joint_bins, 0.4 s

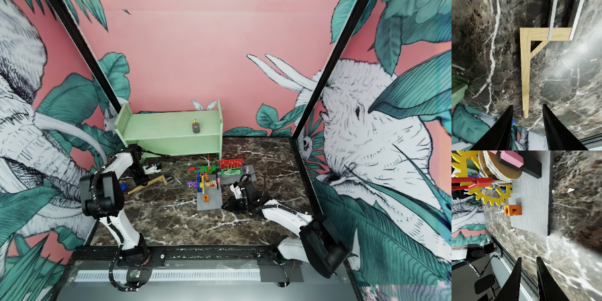R joints 34 74 32 -10 -31 47, 198 -64 72, 13 71 -70, 3 -70 -71, 20. L joints 11 108 80 -59 -5 68, 347 385 61, 2 9 -100, -83 -56 -6, 43. Camera -106 -46 891, 63 -2 -77, -1 -100 2

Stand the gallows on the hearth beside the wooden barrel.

128 128 129 127 128 127 54 128 128 129 127 128 128 115
